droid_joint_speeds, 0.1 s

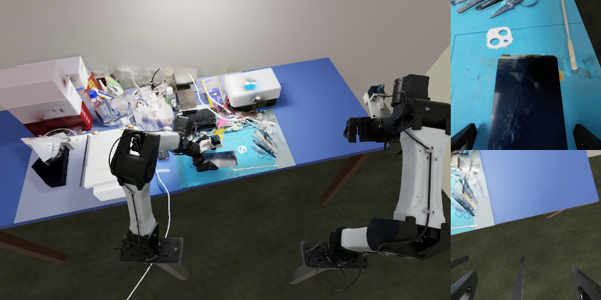R joints -12 77 98 -83 -7 -12, 280 -347 308, 47 2 -88, 3 -100 -1, 95. L joints -13 115 64 -19 42 62, 364 112 20, 10 -71 -70, -99 -14 0, 95. Camera -173 27 910, 54 4 -84, 3 -100 -2

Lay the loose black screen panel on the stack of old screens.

[0.00, 0.00, 0.00, 0.00, 0.00, 0.00, 0.00, -0.01, -0.01, -0.01, 0.01, 0.00, -0.01, 0.00]
